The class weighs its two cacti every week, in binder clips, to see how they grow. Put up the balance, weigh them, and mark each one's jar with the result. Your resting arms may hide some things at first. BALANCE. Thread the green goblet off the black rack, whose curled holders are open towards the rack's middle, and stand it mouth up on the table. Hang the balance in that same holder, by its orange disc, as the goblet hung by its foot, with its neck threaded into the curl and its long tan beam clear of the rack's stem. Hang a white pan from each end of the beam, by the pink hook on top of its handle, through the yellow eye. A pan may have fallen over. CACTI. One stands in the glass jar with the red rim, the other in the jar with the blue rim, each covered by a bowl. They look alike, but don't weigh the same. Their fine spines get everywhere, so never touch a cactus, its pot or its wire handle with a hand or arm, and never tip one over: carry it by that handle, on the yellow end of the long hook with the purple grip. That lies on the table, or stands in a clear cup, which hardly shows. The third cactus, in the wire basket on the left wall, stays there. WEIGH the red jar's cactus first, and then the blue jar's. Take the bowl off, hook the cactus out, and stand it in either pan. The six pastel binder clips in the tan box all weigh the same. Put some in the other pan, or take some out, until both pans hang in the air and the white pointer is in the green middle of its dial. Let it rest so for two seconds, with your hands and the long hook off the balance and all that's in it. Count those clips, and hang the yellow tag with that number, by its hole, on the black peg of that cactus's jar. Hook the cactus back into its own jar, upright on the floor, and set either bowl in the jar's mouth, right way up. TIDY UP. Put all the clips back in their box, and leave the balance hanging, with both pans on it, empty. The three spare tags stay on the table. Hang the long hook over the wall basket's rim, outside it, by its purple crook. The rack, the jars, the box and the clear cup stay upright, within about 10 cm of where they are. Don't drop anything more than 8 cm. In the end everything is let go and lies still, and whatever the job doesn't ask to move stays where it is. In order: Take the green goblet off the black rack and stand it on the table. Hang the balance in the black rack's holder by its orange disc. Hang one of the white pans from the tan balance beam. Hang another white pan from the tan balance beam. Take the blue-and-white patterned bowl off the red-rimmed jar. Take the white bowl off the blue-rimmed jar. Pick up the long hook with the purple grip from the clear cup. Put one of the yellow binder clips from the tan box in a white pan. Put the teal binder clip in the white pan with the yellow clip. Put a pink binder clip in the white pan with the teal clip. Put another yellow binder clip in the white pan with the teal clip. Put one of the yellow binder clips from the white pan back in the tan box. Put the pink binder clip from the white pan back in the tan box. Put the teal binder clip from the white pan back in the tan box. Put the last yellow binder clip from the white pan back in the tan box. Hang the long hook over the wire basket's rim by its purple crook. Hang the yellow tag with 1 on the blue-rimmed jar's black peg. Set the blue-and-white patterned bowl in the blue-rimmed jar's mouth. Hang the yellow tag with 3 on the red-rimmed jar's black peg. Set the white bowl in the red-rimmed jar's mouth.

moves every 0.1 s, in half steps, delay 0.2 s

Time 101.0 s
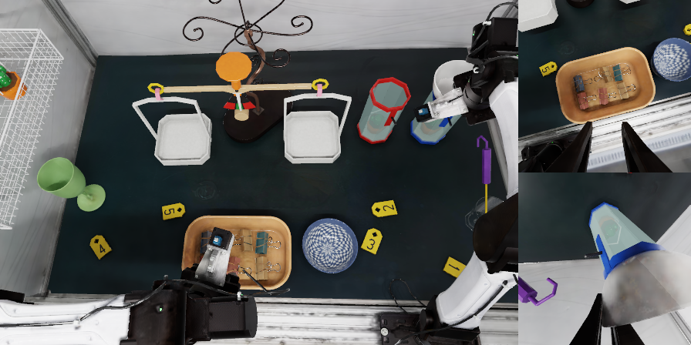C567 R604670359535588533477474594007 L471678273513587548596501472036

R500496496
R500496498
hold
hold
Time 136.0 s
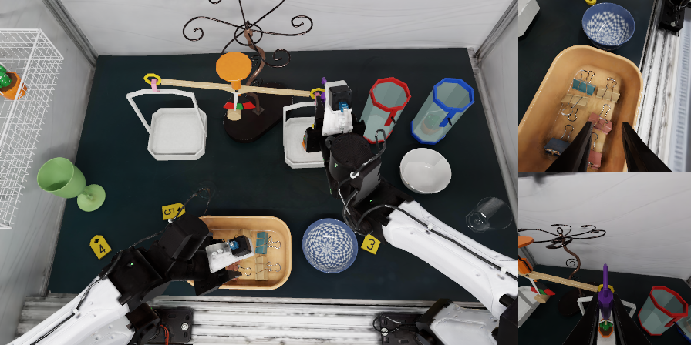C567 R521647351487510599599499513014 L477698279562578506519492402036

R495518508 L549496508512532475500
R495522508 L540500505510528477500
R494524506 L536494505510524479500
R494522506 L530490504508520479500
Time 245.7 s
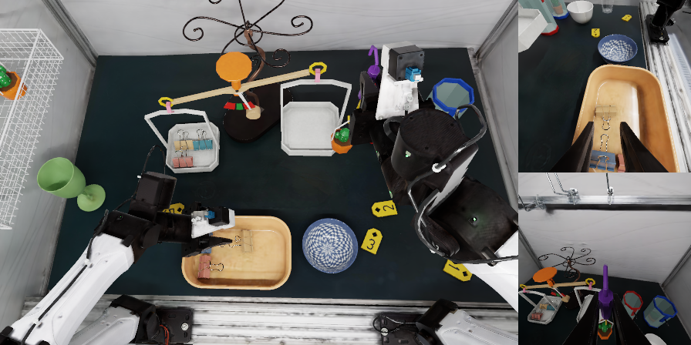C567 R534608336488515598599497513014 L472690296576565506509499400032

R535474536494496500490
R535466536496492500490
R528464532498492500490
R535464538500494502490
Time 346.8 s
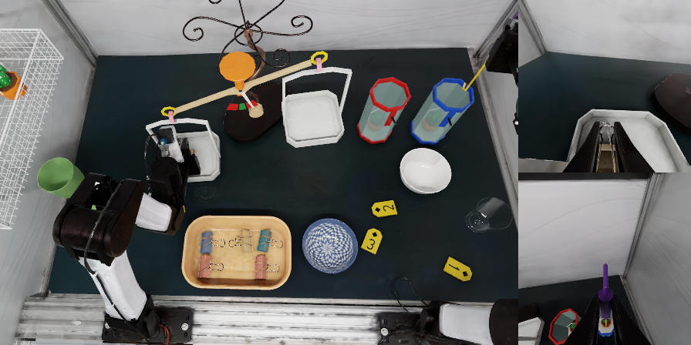C567 R599619367517526595598500483014 L435706363495530595600495506017

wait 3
L498492500
L498484500
L498478500
L498470500
L498462500
L498460500
L498462500
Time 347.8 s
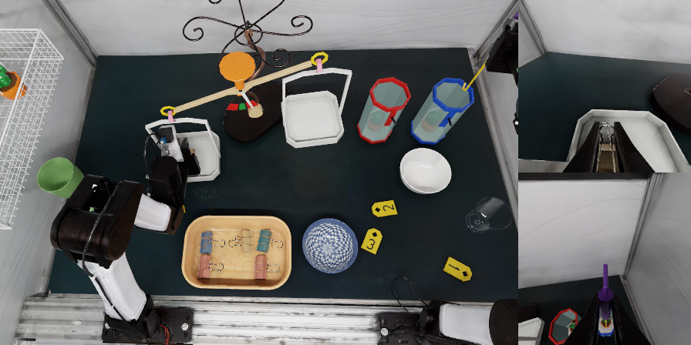C567 R599619367517526595598500483014 L435704363496530595600495506017

L496464500
L496464500
L494462502
L494460502
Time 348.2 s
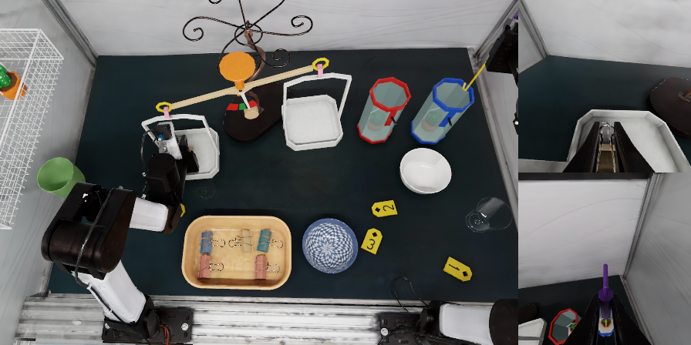C567 R599619367517526595598500483014 L435701363496531595600495506017

L494458502
L496456496
L497454490
L497452482
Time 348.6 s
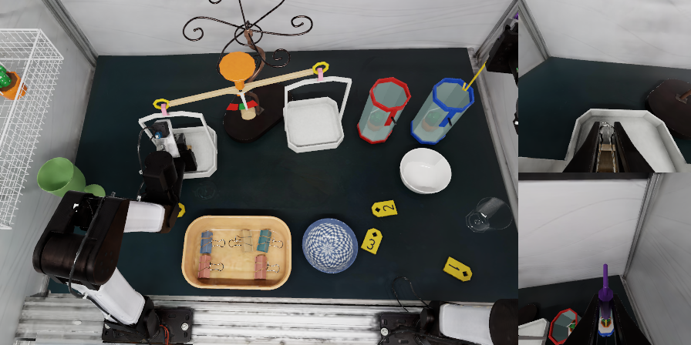C567 R599619367517526595598500483014 L435697362496531595600495506017

L496456474
L497460466
L497466460
L498466452
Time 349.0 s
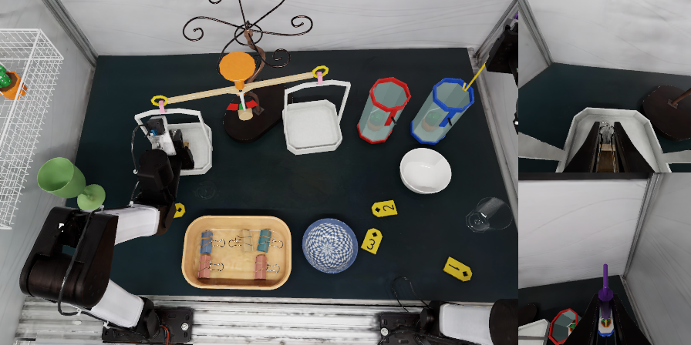C567 R599619367517526595598500483014 L434690360496529596600494506017

L498466446
L501474430
L500484416
L497498434494498500500
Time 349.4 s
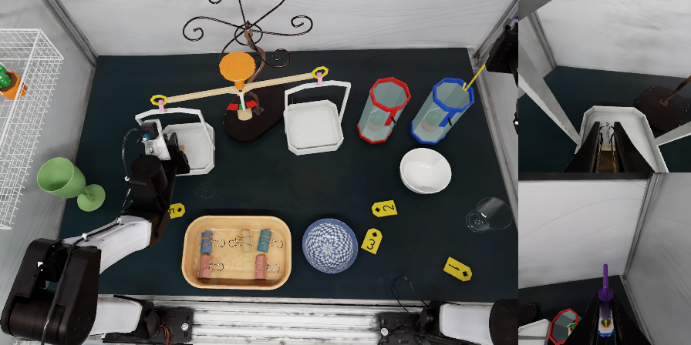C567 R599619367517526595598500483014 L434683353497527596600494505017

L495504432494498500500
L496506426494498500500
L497508434494498502500
L500502442494504502500
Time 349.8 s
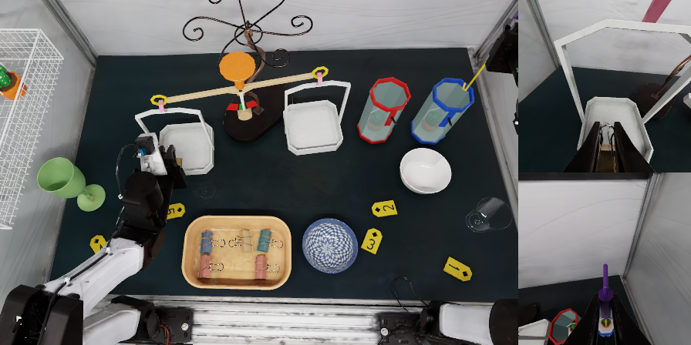C567 R599619367517526595598500483014 L435682342498528596600495504017

L498508450492512505500
L504516452490528507500
L513520461489542511500
L522522470487550513500
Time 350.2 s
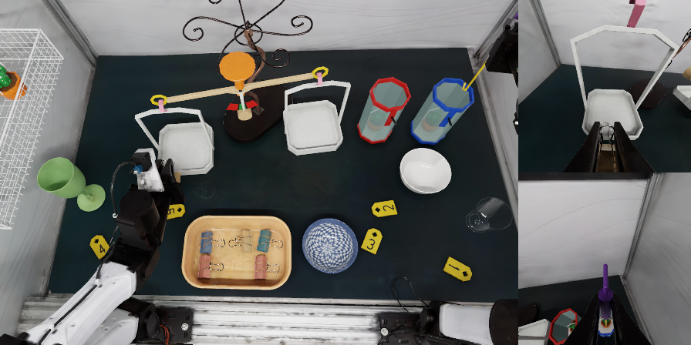C567 R599619367517526595598500483014 L434680333504528596600495497017

L536524469487558515500
L547518464489564513500
L551510462491564513500
L557500456493566511500
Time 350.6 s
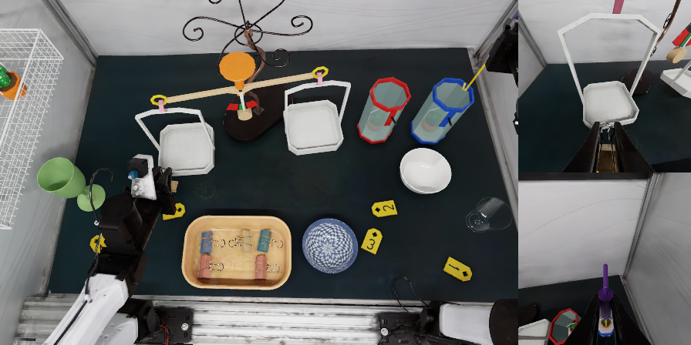C567 R599619367517526595598500483014 L435683330521534592598499479017

L561488453497566510500
L566480445499566510500
L569480435499566510500
L575482424497564510500
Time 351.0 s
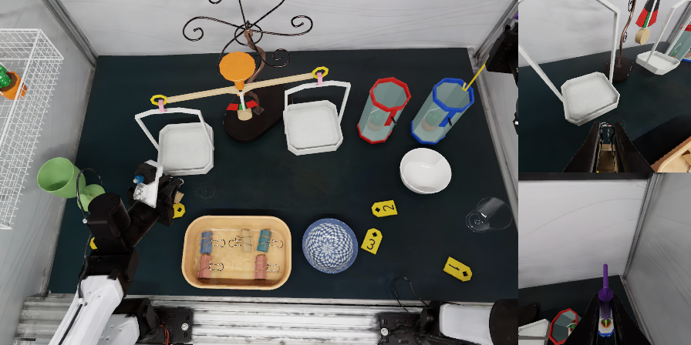C567 R599619367517526595598500483014 L442684325544539581588501452017

L574484416497560510500
L555490434497544508500
L557492432495542508500
L557492428495542508500
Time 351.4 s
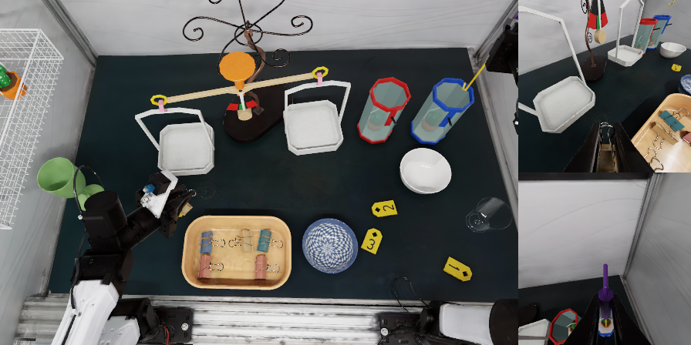C567 R599619367517526595598500483014 L451681316562542567572505430017

L555488432496538506500
L557486426498538506500
L558488423496540506500
L553490428496536506500
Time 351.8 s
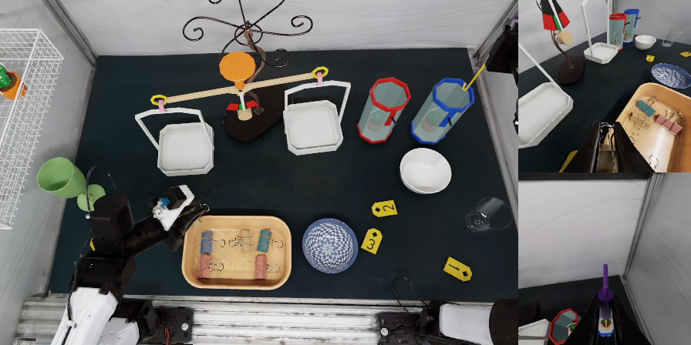C567 R599619367517526595598500483014 L460681305572546551555506417017

L551490428497538508500
L551494426497540508500
L538496441497532508500
L534504445497534510500
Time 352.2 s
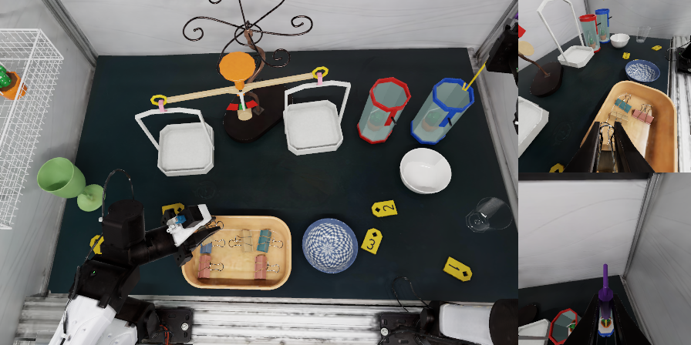C567 R599619367517526595598500483014 L468680296579549537538507408017

L532508447497536510500
L527504458499530508500
L523506460499534508500
L521506462498538506500
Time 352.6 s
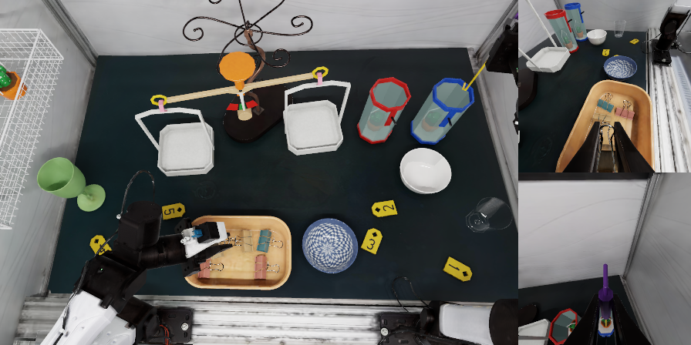C567 R599619367517526595598500483014 L474683288582554521521505402017

L520502466498534504500
L516506467498538502500
L514506467500538502500
L514500469500540500500
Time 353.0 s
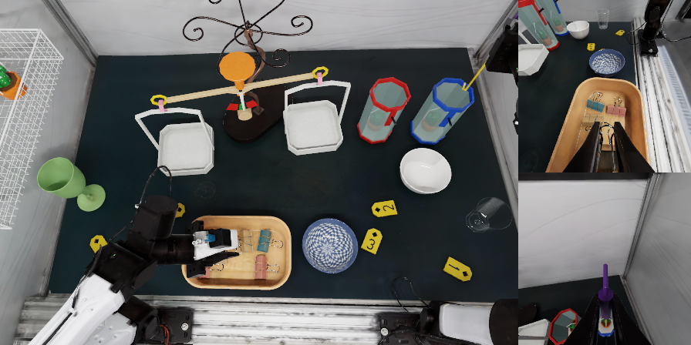C567 R599619367517526595598500483014 L477687285580559506506503400017

L510494473500532498500
L506496471500528496500
L506494473498528496500
L506500475496530498500
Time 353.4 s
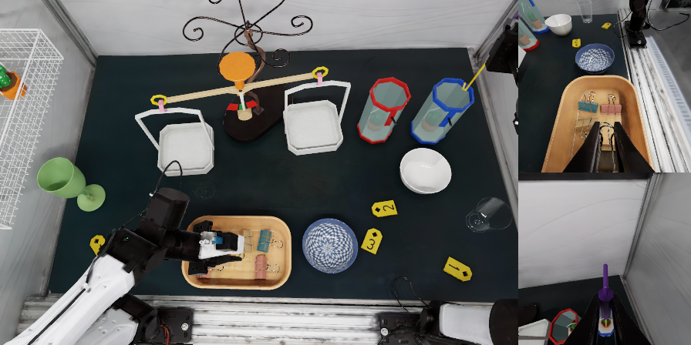C567 R599619367517526595598500483014 L478689284579561496493502400017

L506500477496530498500
L504496476496526498500
L502490476496520496500
L500486478496514494500
